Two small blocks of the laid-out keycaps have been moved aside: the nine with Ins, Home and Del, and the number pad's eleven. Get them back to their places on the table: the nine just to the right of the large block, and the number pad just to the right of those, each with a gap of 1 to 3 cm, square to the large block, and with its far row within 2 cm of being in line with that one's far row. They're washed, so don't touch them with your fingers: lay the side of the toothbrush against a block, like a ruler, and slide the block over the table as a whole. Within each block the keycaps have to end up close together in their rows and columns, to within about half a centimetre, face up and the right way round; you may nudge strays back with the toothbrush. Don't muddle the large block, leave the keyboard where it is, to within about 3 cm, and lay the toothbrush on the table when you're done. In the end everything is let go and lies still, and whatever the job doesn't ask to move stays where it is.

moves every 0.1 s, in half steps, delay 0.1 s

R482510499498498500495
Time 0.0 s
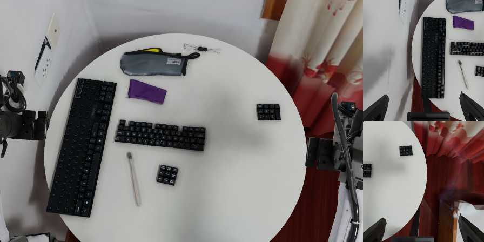C565 R587750343507588547599498490092 L411752360507589545600497491092

R464518497496498500495
R419540495490494501491
R391548489490496501493
R368560485486498499491
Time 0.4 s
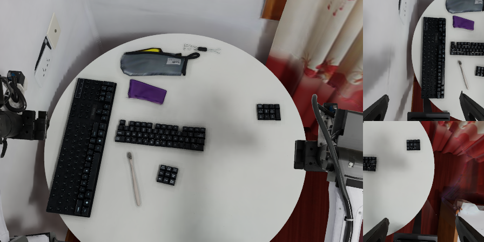C565 R577756342502590543600499498083 L411752360507589545600497491092

R364566485484504499494
R361572487484508499492
R363576493484510497494
R361582493482510497491
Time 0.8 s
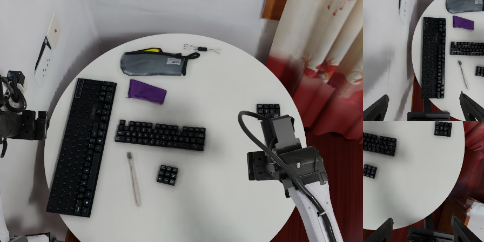C565 R550767339498594533600499509072 L411752360507589545600497491092

R359582493482510497494
R357580492484510497492
R353578492484508497494
R349572496484504499491
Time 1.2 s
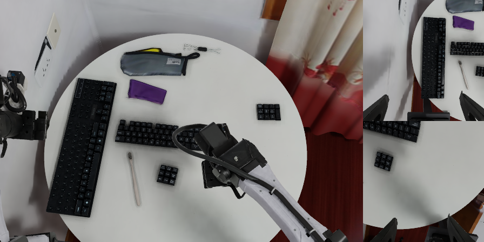C565 R524783336500598520599497513061 L411752360507589545600497491092

R342564501486502503494
R335562499486500505491
R331564494484498505494
R333572492482498505492
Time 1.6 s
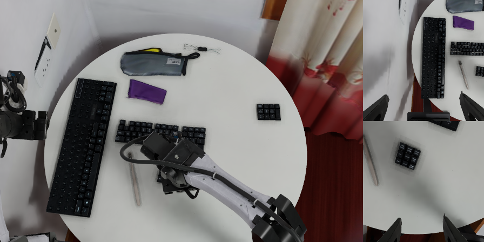C565 R499797335503599510599495516050 L411752360507589545600497491092

R339578489482498503494
R379588488484498503500
R413594489488500505500
R453578494494502504500
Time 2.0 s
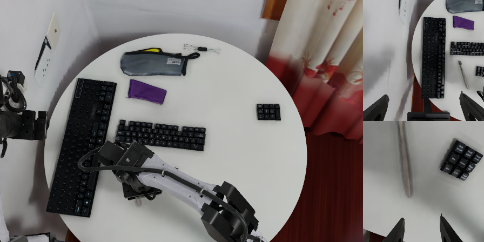C565 R477811334504600502598496520043 L411752360507589545600497491092

R472560498
R486532495
R497522490
R497514490
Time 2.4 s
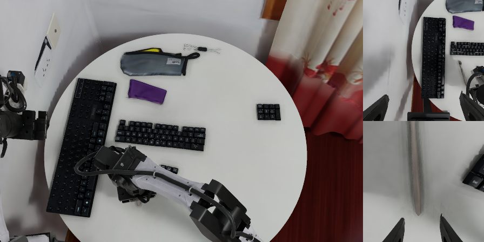C565 R472821335501600500598499520043 L411752360507589545600497491092

R497514490
R497514490
R497514490
R497512492
R500510494
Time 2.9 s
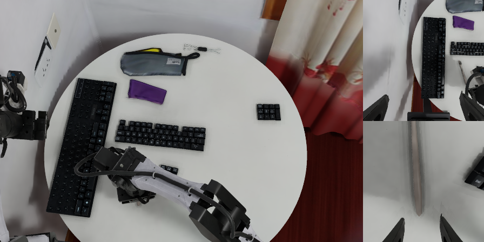C565 R471822334501600500598499519043 L411752360507589545600497491092

R500504498
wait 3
R498506500
R496512500
R496520498
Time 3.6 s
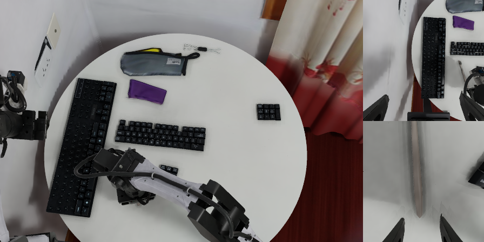C565 R471823334502600499598499519043 L411752360507589545600497491092

R498522496
R502522496
R502520498
R502520500
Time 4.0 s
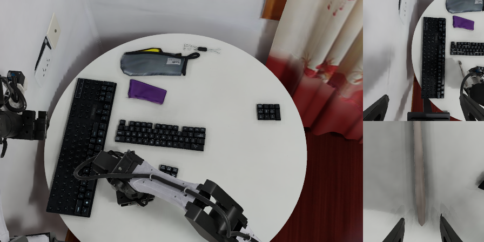C565 R470827333501600499598499519043 L411752360507589545600497491092

R502522500
R502516498
R504510498
R504512498
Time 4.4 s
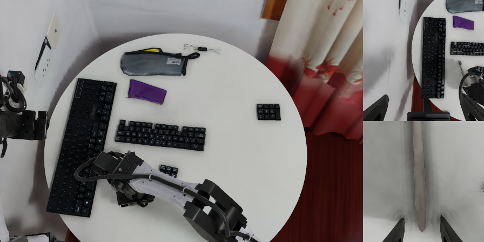C565 R470828333501600499598499519043 L411752360507589545600497491092

R504512498
R504510498
R504512498
R504510498
R504510498
R504506498
R504500498
R504502498498500498495
R504502498498500498495
R502502500498500498491
R502502500500498498491
R500500500500500500491
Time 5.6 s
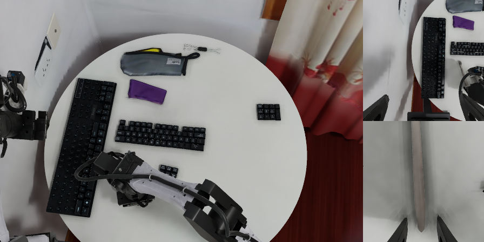C565 R470828333502600500598498519033 L411752360507589545600497491092

R500500500500500500491
R500500500500500500491
R500500500500500500491
R498500500500500500491
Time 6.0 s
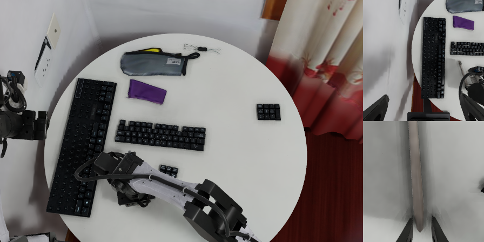C565 R471828333503600500598497519020 L411752360507589545600497491092

R498500500500500500492
R498500500500500502493
R496500500500500502495
R498500500498500502495
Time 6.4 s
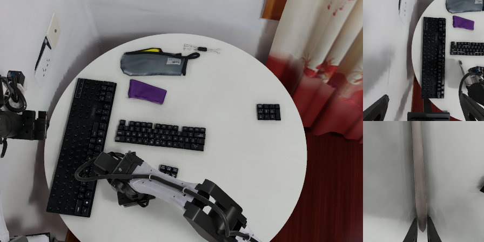C565 R471828333503600500598497519010 L411752360507589545600497491092

R498500500498500500495
R498500500500500500495
R498474500500500502506
R498446500
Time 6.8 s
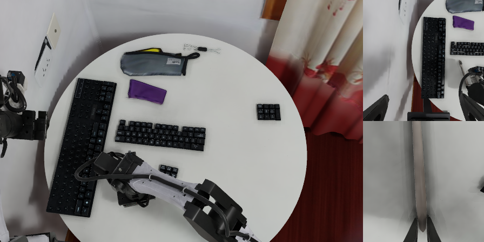C565 R471828333503600500598497519010 L411752360507589545600497491092

R494426502500506502500
R491412509504514504500
R491438513506542505500
R495466512506568505500
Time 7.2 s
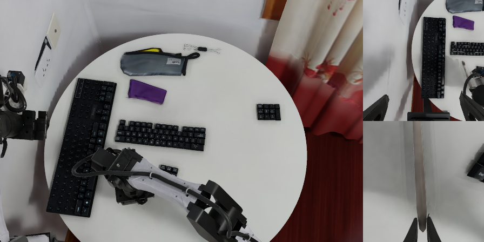C565 R471821332504600497598497517010 L411752360507589545600497491092

R499484510504572504500
R503490508502566502500
R503490510502544502500
R507490507504528500500
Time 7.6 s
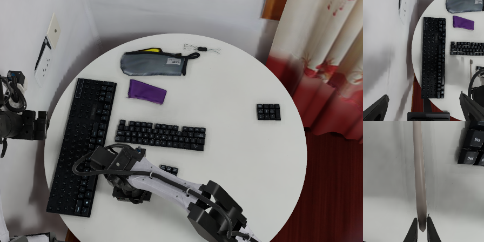C565 R470820333502600496599497485010 L411752360507589545600497491092

R507490507504514500500
R507490509504508500500
R509490509504506500500
R509490509
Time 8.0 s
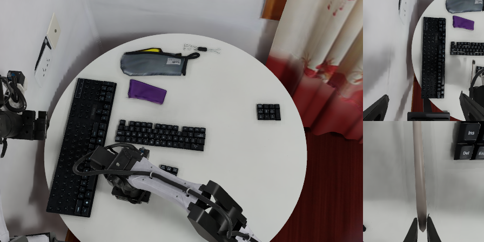C565 R470820333502600496597497478010 L411752360507589545600497491092

R515502509502500500500
R521512510
R525516512500494502500
R525508514500492502500
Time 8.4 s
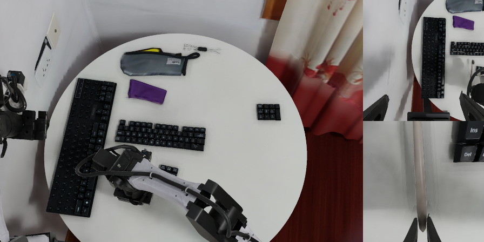C565 R471824333503600495597496477010 L411752360507589545600497491092

R515490511500492506500
R505476508502494506500
R500474506502496506500
R498474506502496506500
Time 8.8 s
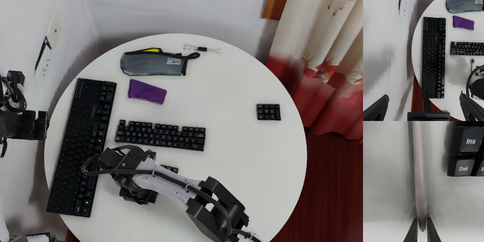C565 R474827334504600495597495478010 L411752360507589545600497491092

R500474504502496506500
R498474504502496506500
R498476504502498506500
R498482504
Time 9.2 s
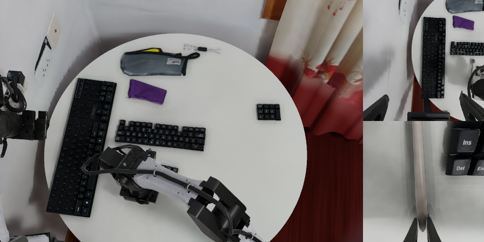C565 R474826334503600495598496479010 L411752360507589545600497491092

R498492502
hold
hold
hold
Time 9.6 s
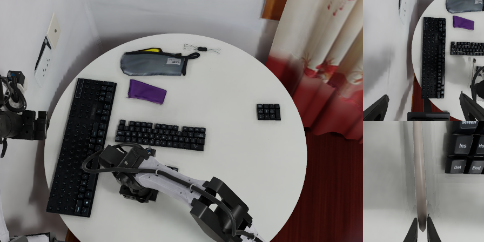C565 R474824334501600496598498479010 L411752360507589545600497491092

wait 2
R508510497
R516520497
R526518494500502498500
R526510496
R526498496
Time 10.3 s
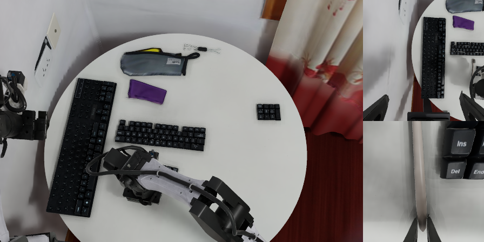C565 R476828333502600495598497479010 L411752360507589545600497491092

R528498496
R532496493
R534496493
R536496493500498500500
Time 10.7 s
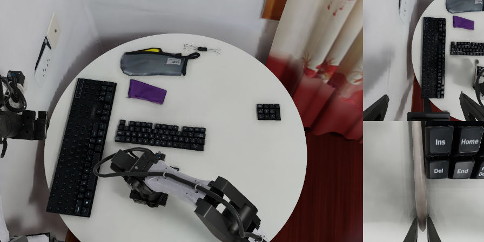C565 R481828332501600496598498478010 L411752360507589545600497491092

R534496495500496500500
R534496493500494500500
R534496493500494500500
R534496493500492500500
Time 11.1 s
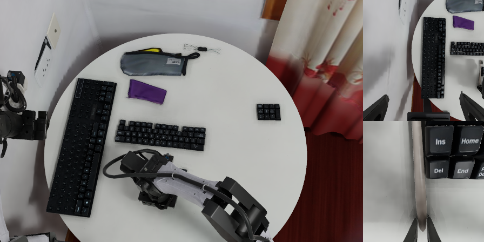C565 R487828331502600495598497480010 L411752360507589545600497491092

R534498493500494502500
R534498493500494502500
R536496493500494500500
R534498493500492500500
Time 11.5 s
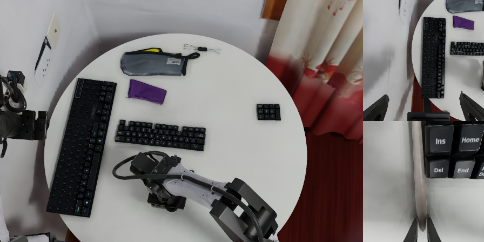C565 R493828329501600495598498482010 L411752360507589545600497491092

R534498493500492500500
R534498493500492500500
R534498495500494500500
R534498495500494500500
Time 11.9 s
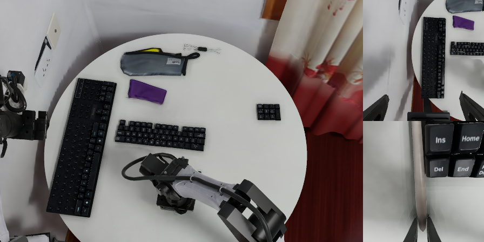C565 R499828328502600495599498485010 L411752360507589545600497491092

R534498495500494500500
R534498495500494500500
R534500495500492500500
R534500495500494500500
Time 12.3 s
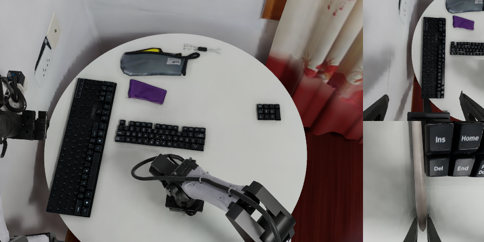C565 R505828327502600495599498487010 L411752360507589545600497491092

R536500495
R534500497
R534500497
R534500497
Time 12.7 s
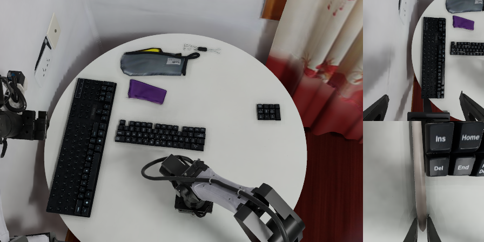C565 R511828326501600495599498489010 L411752360507589545600497491092

R536500497
R532498497
R530498498
R518498499
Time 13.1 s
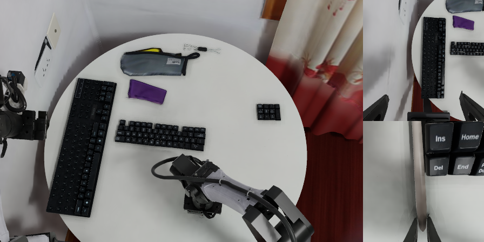C565 R516828326501600495599498489010 L411752360507589545600497491092

R510500499
R488490503506498500500
R474478504510498499500
R479454508510492499500
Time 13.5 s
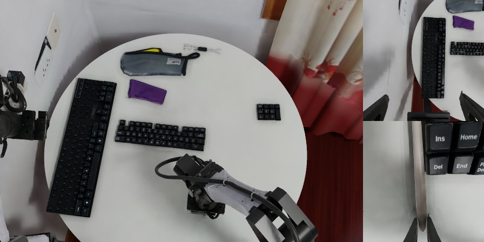C565 R518827325501600495599499490010 L411752360507589545600497491092

R483430511510486499500
R513438517510460501500
R540460517510432501500
R571484506504408498500
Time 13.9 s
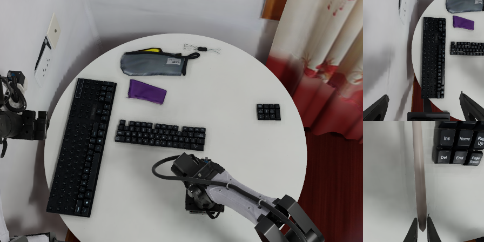C565 R517819325499600498600501500010 L411752360507589545600497491092

R596500496501394492500
R602504492499384492500
R600502492499378492500
R598502492499376492500
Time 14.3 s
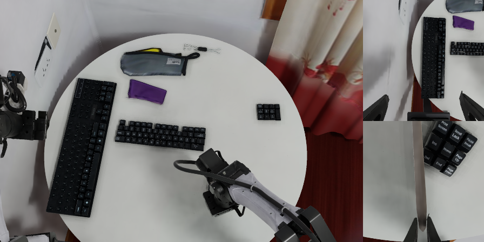C565 R531817326498600499589502545010 L411752360507589545600497491092

R598504490499374492500
R594504490497376492500
R589504489497380492500
R565514491497404492500
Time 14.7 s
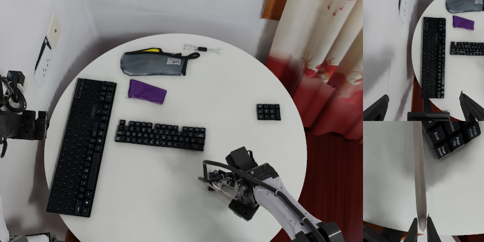C565 R546817325499600500553500585010 L411752360507589545600497491092

R545522490495426492500
R525520492496452494500
R514512497498472496500
R508508497498486496500
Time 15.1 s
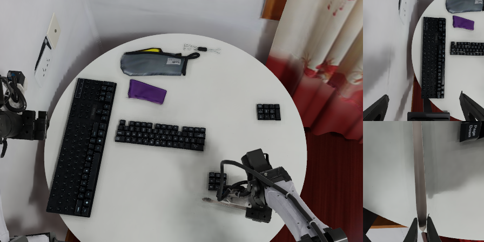C565 R553819324501600499521500598010 L411752360507589545600497491092

R506506498498492496500
R506504498
R504504498
R505514510
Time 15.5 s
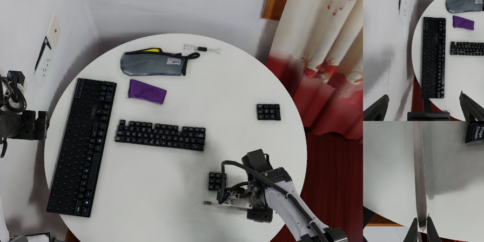C565 R554819324501600500516500599010 L411752360507589545600497491092

R506522522498498494500
R504528528496496494500
R504524530496496494500
R500510528
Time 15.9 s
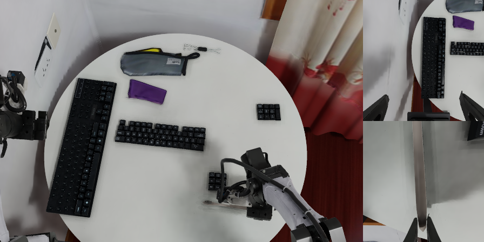C565 R555823325504600498515502599010 L411752360507589545600497491092

R498498524
R496494522
R496494520
R496494520
